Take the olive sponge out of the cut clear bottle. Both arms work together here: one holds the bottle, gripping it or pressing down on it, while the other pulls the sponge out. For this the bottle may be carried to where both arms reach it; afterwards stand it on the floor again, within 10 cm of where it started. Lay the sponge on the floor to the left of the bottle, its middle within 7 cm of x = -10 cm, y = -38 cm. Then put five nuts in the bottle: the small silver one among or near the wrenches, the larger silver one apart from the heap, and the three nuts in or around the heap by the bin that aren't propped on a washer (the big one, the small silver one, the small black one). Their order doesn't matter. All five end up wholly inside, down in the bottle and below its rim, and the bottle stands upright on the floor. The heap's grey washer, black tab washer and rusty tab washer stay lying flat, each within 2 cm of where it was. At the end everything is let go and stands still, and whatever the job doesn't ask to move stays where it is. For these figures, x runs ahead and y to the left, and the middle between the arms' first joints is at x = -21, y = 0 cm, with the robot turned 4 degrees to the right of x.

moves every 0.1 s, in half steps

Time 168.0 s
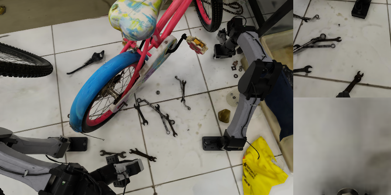C577 R600721360499600504600500508040 L490662229573563527534501406000

R505512497
R504512499501500498474
R504512499500500500474
R501512496499500502485
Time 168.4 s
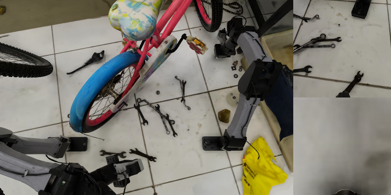C577 R601721361501600504600499508021 L490662229573563527534501406000

R501512496497500501493
R499512496497500501493
R501512496497500501493
R501512496
R501512496
R501512496
R501512496
R501512496
R501512496
R501512496
R501512496
R501466492
R501420490
R507386471499494502490
R514360452500488500490
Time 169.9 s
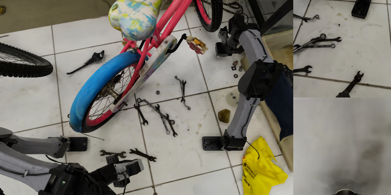C577 R601716360501600503600499508021 L490662229573563527534501406000

R518380420498480499490
R523396404500474500490
R531422394500470500490
R528444427502476501490
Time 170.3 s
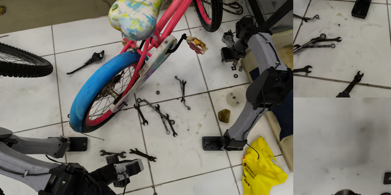C577 R603706346500600499599500517021 L490662229573563527534501406000

R526454439506474500490
R526454441509472499490
R529452423509468499490
R526446452513474500490
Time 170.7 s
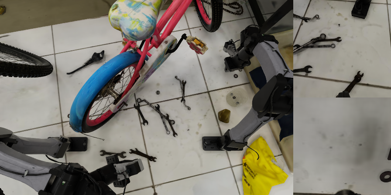C577 R606705333500600495596502527021 L490662229573563527534501406000

R528446454515474499490
R528452448515472499490
R527458423509468499490
R524456447511474499490
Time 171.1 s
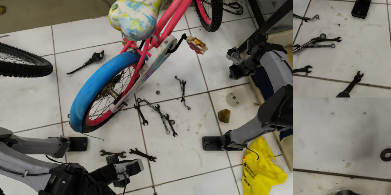C577 R609703323500600496593502536021 L490662229573563527534501406000

R524456451513472500490
R526460441511470499490
R529464419507468498490
R521462442509474499490
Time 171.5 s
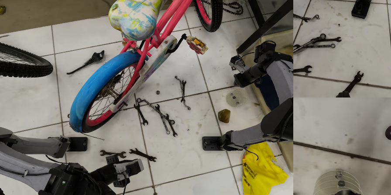C577 R613701313500600497589502546021 L490662229573563527534501406000

R521472444509472499490
R521488435507468498490
R524498420504468499490
R519488447507474498490
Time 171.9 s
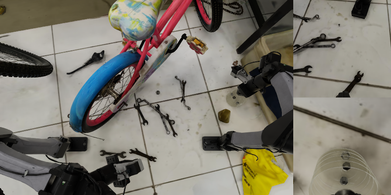C577 R616702302499600495584504554021 L490662229573563527534501406000

R513498481511480497490
R507510498512484496490
R505522497509488497490
R508518501509492497490
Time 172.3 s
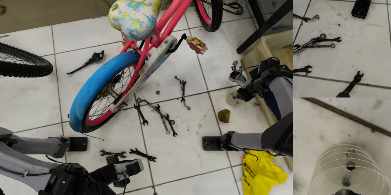C577 R616706299499600495581503559021 L490662229573563527534501406000

R510506508510494495490
R511504506509494497490
R510504503507494498490
R506508500505496497490
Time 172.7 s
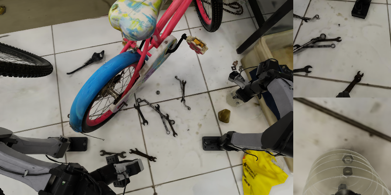C577 R617709300500600498580501560021 L490662229573563527534501406000

R506508500505496497490
R506512500
R506512500
R506508500
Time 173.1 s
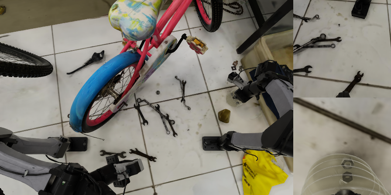C577 R617711300500600499580500560021 L490662229573563527534501406000

R506500500
R506496500
R505494497
R505494497
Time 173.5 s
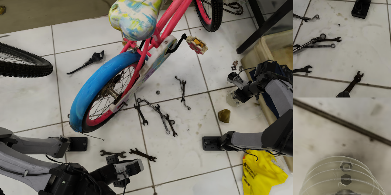C577 R617712301501600500580500560021 L490662229573563527534501406000

R504494495
R504494495
R504494495
R506494496
R506494496
R505494497
R503494497
R503494497
R503494497
R503494497
R503494497
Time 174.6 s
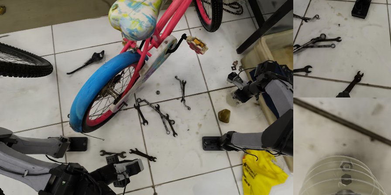C577 R617712301501600499580500560021 L490662229573563527534501406000

R503494497
R503494497
R503494499
R503492499
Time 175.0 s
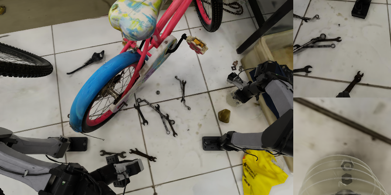C577 R617712300501600499579500561021 L490662229573563527534501406000

R502492501
R502492501
R502492501
R502492501
R502492501
R502492501
R502492501501500498514
R502494501500500500508
R503496499500500500505
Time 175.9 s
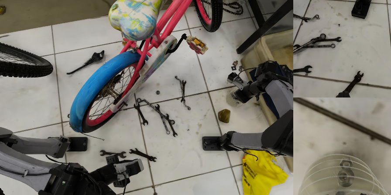C577 R617712300501600500579499561030 L490662229573563527534501406000

R503496499
R500496500
R500496500
R500496500
R494452500
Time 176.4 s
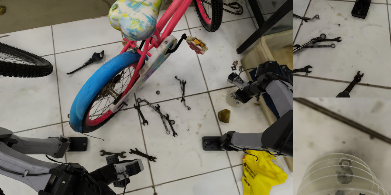C577 R617712300501600500579500561029 L490662229573563527534501406000

R487410500501498503500
R457410503506492508500
R429432500510488514500
R403470489505486523500
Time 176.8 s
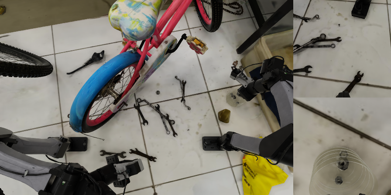C577 R613699302501600507576495565029 L490662229573563527534501406000

R393494486502486526500
R391508487503488528500
R389512491505490529500
R391508500510490528500
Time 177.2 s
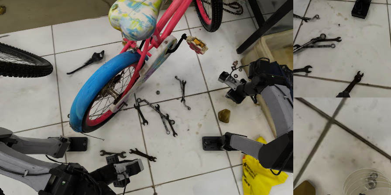C577 R598700300491599507568501573029 L490662229573563527534501406000

R391506511514492528500
R392504515516492528500
R393504518518492529500
R393502519517494531500
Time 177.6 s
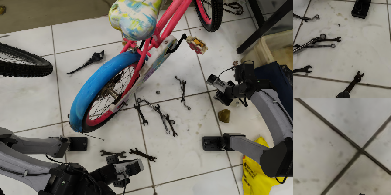C577 R583702299480597511561503579029 L490662229573563527534501406000

R393502519517494531500
R390500521517492531500
R388500520519492532500
R389498523519492532500
